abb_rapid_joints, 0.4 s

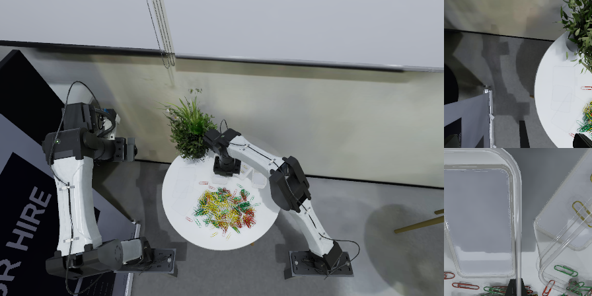R joints 45 137 121 -75 -1 53, 318 19 44, -3 -1 -100, -12 -99 1, 2. L joints 13 76 99 -85 7 10, 271 352 306, 47 -1 -88, 1 -100 2, 92. Camera -106 18 924, 53 3 -84, 2 -100 -2
T_ROB_R: MoveAbsJ [45.5,136.8,120.6,-75.4,-0.7,52.5], vmax, fine, tool0;
T_ROB_R: g_MoveTo 1.8;
T_ROB_L: MoveAbsJ [12.8,76.4,98.7,-84.8,6.7,10.3], vmax, fine, tool0;
T_ROB_L: g_MoveTo 92.2;

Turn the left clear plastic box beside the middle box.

T_ROB_R: MoveAbsJ [45.5,136.6,121.1,-75.6,-0.4,52.8], vmax, fine, tool0;
T_ROB_R: g_MoveTo 0.5;
